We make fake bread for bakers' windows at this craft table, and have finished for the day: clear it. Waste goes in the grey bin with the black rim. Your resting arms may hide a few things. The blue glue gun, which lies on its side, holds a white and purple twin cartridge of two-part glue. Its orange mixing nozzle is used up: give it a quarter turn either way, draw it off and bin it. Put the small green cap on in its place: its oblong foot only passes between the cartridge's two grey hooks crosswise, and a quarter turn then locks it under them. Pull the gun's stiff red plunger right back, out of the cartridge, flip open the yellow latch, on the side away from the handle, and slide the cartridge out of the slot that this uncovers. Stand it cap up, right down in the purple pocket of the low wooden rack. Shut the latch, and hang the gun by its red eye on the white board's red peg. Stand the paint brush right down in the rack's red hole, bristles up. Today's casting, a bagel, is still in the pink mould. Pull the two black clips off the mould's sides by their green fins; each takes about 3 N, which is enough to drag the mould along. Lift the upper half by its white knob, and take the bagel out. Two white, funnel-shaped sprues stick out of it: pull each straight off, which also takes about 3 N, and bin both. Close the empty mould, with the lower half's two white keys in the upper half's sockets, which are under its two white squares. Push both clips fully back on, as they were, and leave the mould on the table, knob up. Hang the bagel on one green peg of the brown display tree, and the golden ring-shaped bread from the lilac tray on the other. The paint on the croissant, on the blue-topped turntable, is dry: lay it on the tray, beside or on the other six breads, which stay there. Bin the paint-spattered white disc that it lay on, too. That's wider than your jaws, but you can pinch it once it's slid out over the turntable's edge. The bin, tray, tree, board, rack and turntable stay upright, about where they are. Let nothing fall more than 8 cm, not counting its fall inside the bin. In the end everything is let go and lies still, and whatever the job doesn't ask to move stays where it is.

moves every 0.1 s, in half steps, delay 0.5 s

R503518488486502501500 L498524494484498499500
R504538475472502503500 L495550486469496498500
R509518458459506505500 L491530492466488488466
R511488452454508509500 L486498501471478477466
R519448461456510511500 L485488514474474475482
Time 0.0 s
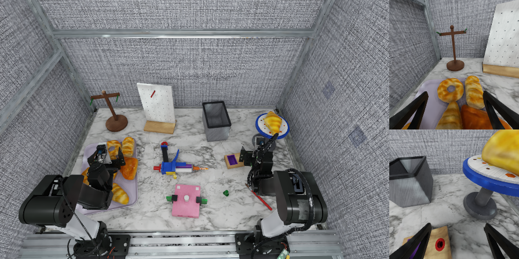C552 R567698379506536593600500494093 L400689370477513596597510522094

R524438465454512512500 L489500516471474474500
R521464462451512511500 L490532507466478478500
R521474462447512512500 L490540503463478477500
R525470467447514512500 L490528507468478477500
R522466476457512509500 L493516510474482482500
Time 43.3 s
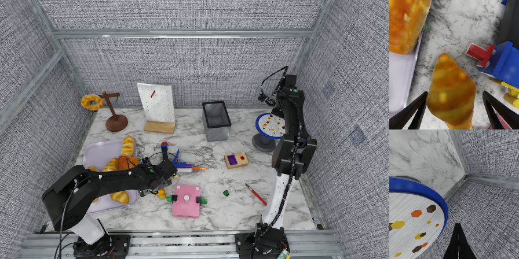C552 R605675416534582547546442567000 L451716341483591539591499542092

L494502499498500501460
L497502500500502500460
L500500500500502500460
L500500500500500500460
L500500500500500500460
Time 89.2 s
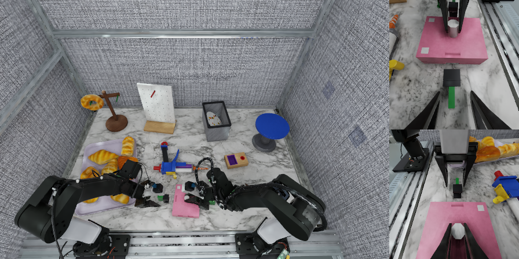C552 R488710320416554504505501600020 L460716322571570494493498400050

R495478504500502503490 L500466507
R498480501497502500490 L500486497
R500468500 L502492496
R498454501496500498490 L504490499
R494436505 L504490502
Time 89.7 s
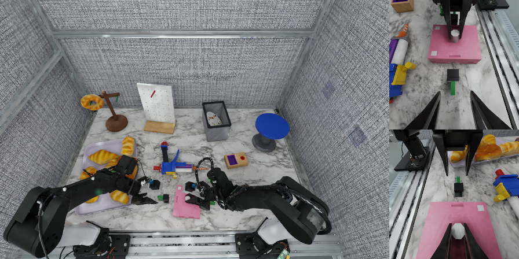C552 R489709319417556503505502600020 L458706324571570496494501400050

R489420508501500504490 L504488502
R494414505504496509490 L505490504
R500414497507492510490 L504492502
R528436491504492509490 L503496500
R551454485502492509490
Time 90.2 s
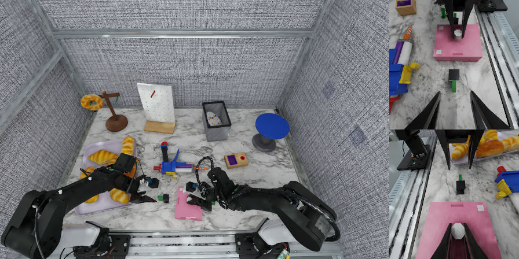C552 R491707318420560501506506600020 L458705323570571495494499400050

R567470480500492507490
R575482470500490507490
R579488462500488510490
R576488458501486512490
R574482472502494513490 L500504503499496508490
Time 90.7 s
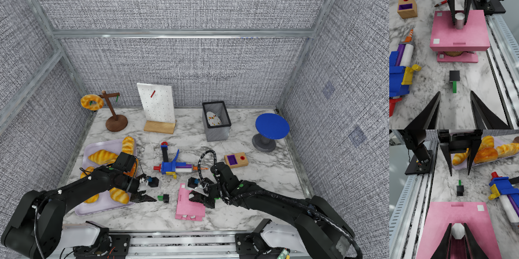C552 R495697318420559503507504600020 L458704324571570495493499400050

R570478483502500513490 L499508506496490518490
R567476490502504513490 L498512507495486526494
R564472500504506512490 L504510509496488535500
R562466509507506512490 L511508512499488538500
R560460520510506513490 L516504515501490542500
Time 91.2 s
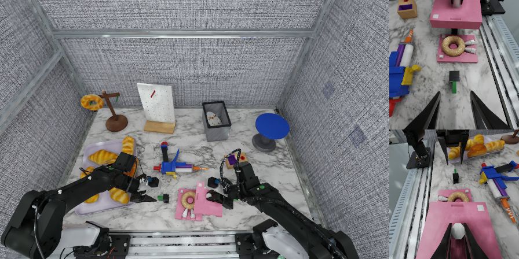C552 R514697318420559508512503599020 L458704324572570495493499400046

R540462513510502513490 L507510512501490534500
R538466501508498514490 L512512513501490544500
R545466497508500514490 L522512513502492553500
R532464496506498515490 L539510516504494559500
R505466494506494515490 L537512520506492562500
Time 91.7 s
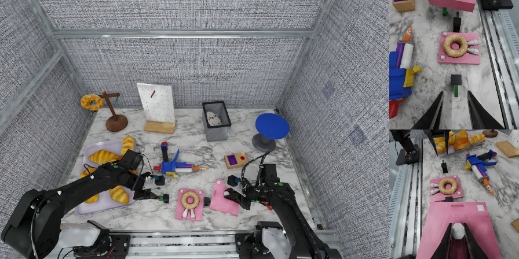C552 R532697322423560521528502596020 L463702325562579495495498400040

R482468489506490515490 L535518521506492562500
R481466491505494516490 L535520521507492560500
R482468496502498516490 L515518516507492547500
R483468498502500516490 L508518514509492538500
R486472498501502514490 L504518512507494532500
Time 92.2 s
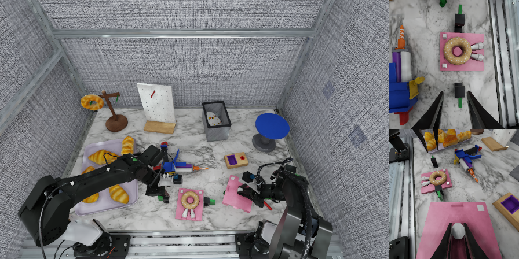C552 R542697324424560525532501595020 L473701327541591495492498400040

R489478498500502513490 L514518515507496530500
R492486499499502508490 L516518511506498525500
R496492501 L509516508507498522500
L500514507507498520500
L498514507507498520500
